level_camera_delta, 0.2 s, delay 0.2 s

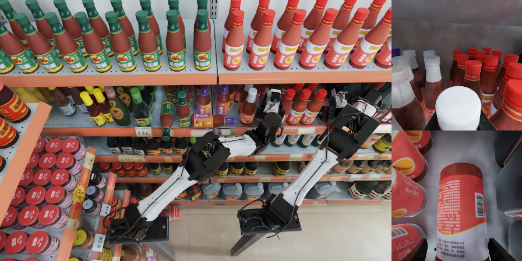R 562 835 629, -11 77 63, 99 11 4, 72. L 286 716 626, 20 -7 98, 98 -2 -21, 37. Camera 881, -2 84 55, 100 2 0

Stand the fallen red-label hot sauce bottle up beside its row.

R501507510499501499499 L501506500499500502463
